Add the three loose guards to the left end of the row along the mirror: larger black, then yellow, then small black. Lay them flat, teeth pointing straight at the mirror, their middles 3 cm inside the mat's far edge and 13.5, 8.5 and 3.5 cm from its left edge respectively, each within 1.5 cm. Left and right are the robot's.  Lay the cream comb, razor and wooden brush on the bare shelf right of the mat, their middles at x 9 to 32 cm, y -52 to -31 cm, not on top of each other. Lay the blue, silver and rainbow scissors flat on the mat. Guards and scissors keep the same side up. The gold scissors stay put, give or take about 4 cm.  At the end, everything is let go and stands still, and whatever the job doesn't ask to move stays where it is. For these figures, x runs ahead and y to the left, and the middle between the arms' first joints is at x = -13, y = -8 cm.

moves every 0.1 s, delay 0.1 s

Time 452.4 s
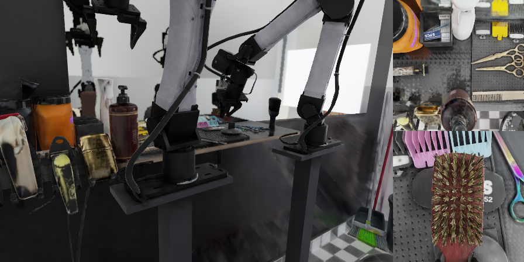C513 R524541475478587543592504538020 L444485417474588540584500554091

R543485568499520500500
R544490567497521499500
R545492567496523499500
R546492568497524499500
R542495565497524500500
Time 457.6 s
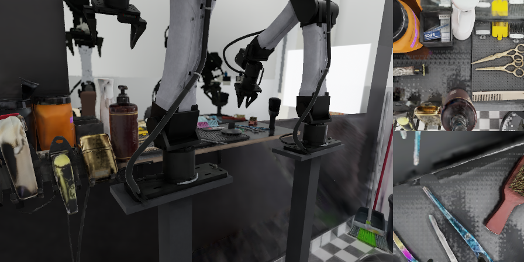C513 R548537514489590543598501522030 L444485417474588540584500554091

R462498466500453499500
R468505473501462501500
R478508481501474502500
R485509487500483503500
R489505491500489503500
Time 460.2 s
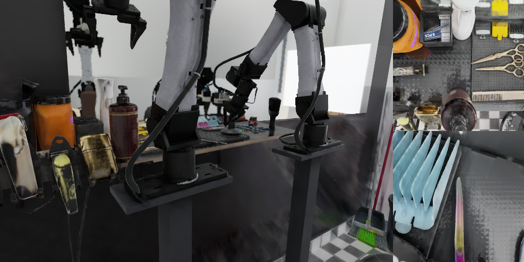C513 R531555503467590528566501575030 L444485416474588540584500554091

R502507500
R502504501
R502504501
R502504501
R502504501
R502503501
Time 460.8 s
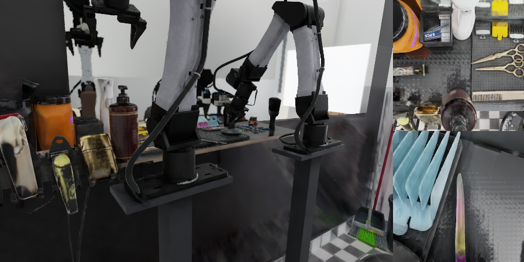C513 R531556503467590528566501575030 L444485416474588540584500554091

R502502501
hold
hold
hold
hold
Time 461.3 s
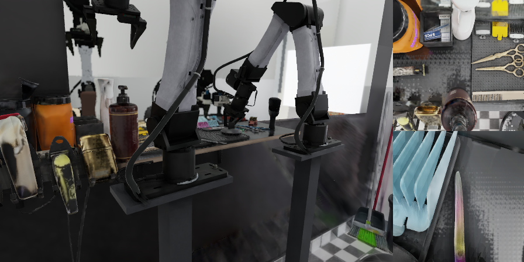C513 R531557503468591527567501574030 L444485416474588540584500554091

hold
hold
R500500500500499500476
R500500500500499500476
R499500500500499500491
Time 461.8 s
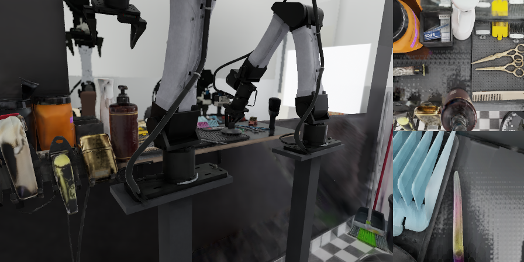C513 R531557503469591528568501574016 L444485416474588540584500554091

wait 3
R499493502502500501504
R498486503503500502500
R496477505506500503500
R495467508508500505500
R495456507511500507500
R497450506513500508500
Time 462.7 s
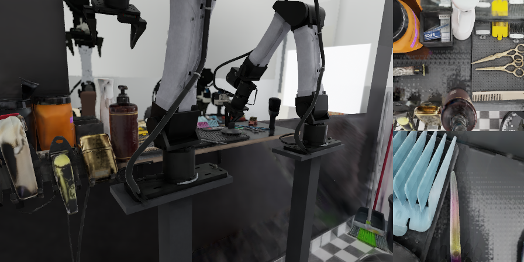C513 R531554503467589530568500574011 L444485416474588540584500554091

R488451493509492506500
R479455480504485503500
R460465464500474500500
R442464458501467502500
R433468453501460503500
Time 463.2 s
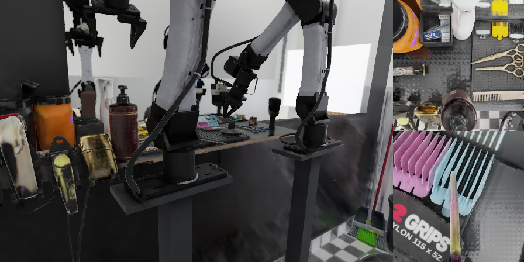C513 R525544494463590525554499584011 L444485416474588540584500554091

R433475449500457503500
R439485453499458501500
R446493455498459500500
R460502470499470502500
R471510482500479504500
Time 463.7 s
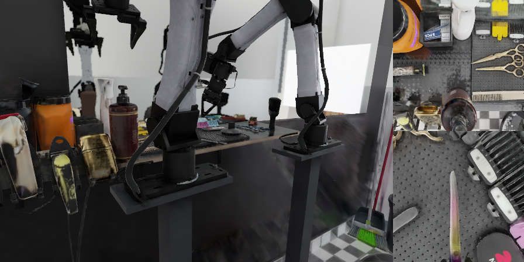C513 R502542474461592499504503600011 L444485416474588540584500554091

R483510493501488504500
R489507497500493504500
R494501497500496504500
R497499496499498503500
R499498495498498502500
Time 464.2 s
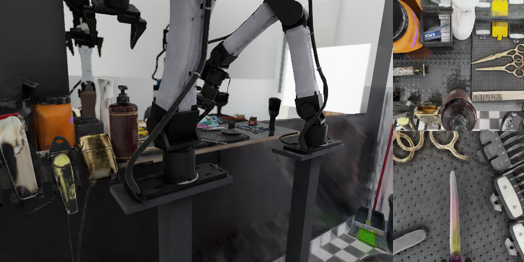C513 R497546472460591496491501600011 L444485416474588540584500554091

R498497496498498502500
R498496496498498502500
R497496496498498502500
R498497497
R498497498
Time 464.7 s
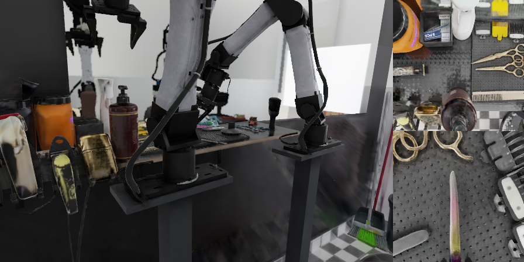C513 R497547471459591495490502599011 L444485416474588540584500554091

R499497499
R499498500
R500498501
R500498501
R500498501
R499498501
R499498501
R499498501
R499498502
R499498502
R498505501501501501500
R497512501501502501500
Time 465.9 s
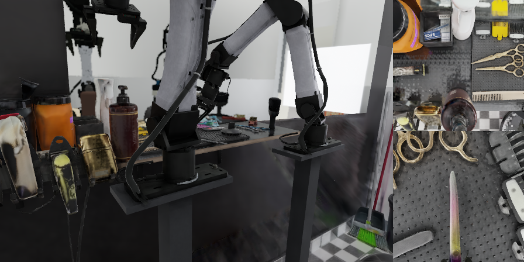C513 R497546470459591493489503599011 L444485416474588540584500554091

R498520500
R503529496498502497500
R505531494497502495500
R506528495497502496500
R506520495498502497500
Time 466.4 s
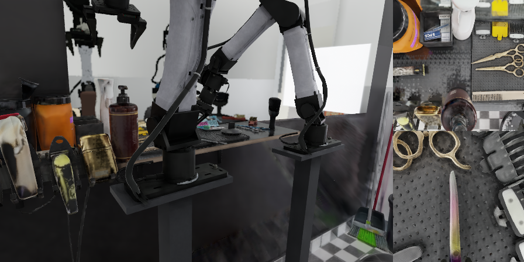C513 R494550472455589495489500599011 L444485416474588540584500554091

R506515496498502497500
R506513496498502497500
R505512497499502497500
R505512496498502497500
R506512496498502497500
R505511497499502497500
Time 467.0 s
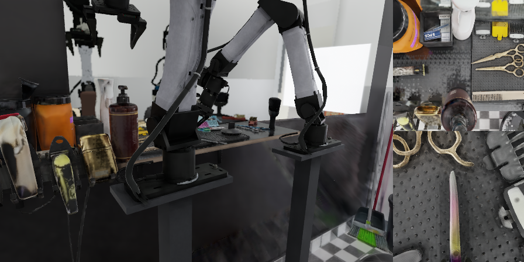C513 R495552471455589495490501599011 L444485416474588540584500554091

R503507499
R501503500
hold
R501500501501500499516
R501500501500500500516
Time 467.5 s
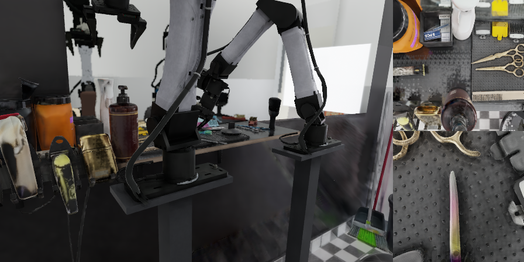C513 R496555470458590494492502600014 L444485416474588540584500554091

R500500501500500500510
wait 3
R499493501501499501500
R497486502502499503500
R496477503504499505500
R494467505505499508500
R492456506507499511500
R492450506508499512500
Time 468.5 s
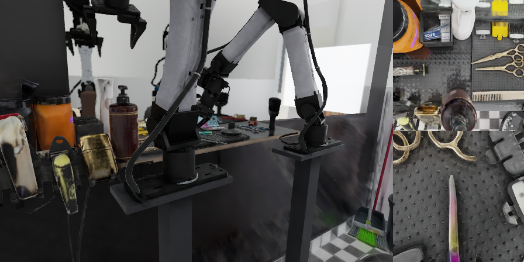C513 R495552471455589496492500600026 L444485416474588540584500554091

R497453498506511506500
R503458490503522500500
R508465481499537496500
R511469480498549494500
R512473483496557494505
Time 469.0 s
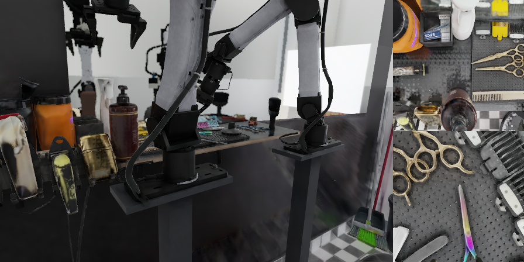C513 R496539464457590507510497599026 L444485416474588540584500554091

R510472489496561496505
R504470496498559500500
R500473497499556503500
R498490500499544504500
R497507501500534504500
